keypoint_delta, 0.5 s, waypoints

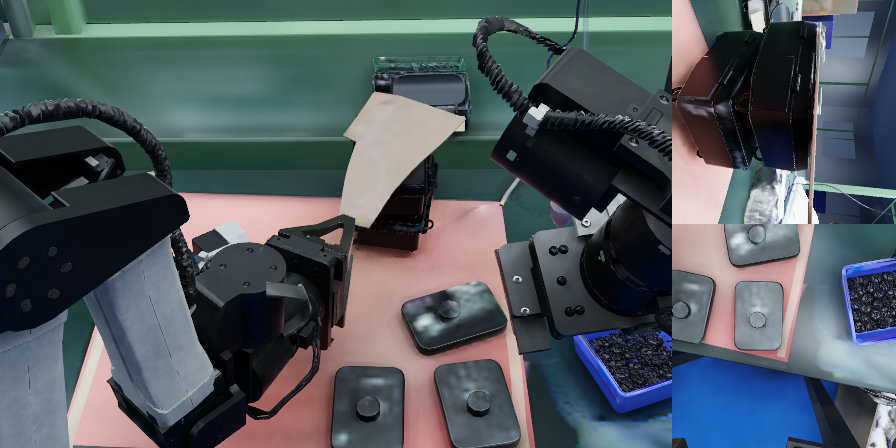R 152 481 383, -7 91 40, 99 0 16, 89. L -17 605 569, 45 15 88, 7 -99 13, 40. Camera 704, -3 71 70, 100 4 0

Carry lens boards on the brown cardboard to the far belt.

R500500500504500501495500499 L512495522504474495509484503
